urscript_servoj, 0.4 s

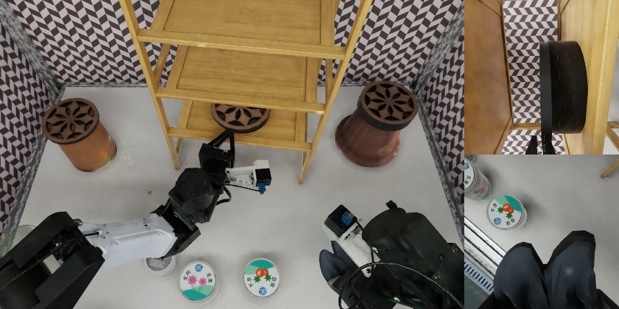R joints 46 51 73 -86 2 4, 120 -190 264, 31 28 -91, 66 -75 0, 73. L joints -45 104 49 57 -26 92, 409 8 220, 95 -32 1, 1 2 -100, 7. Camera 2 -8 830, 51 1 -86, 1 -100 -1
servoj([0.8055, 0.8918, 1.2727, -1.5052, 0.0375, 0.0615]) # right
rq_move(57) # right
servoj([-0.7795, 1.8205, 0.8525, 0.9913, -0.4568, 1.6134]) # left
rq_move(237) # left

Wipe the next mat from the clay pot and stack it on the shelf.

rq_move(168) # right
servoj([-0.7688, 1.8699, 0.9061, 0.9737, -0.4461, 1.5927]) # left
rq_move(239) # left
